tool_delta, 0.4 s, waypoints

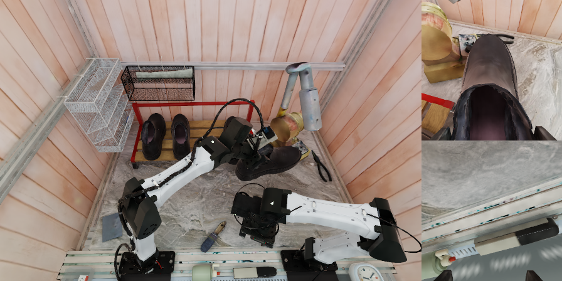R 155 740 170, -7 98 -16, 93 0 -36, 60. L 194 582 421, 79 55 28, 32 2 -95, 68. Camera 871, 1 77 64, 100 -1 0

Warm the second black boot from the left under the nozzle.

R500500500500500500501 L398500440470493510459
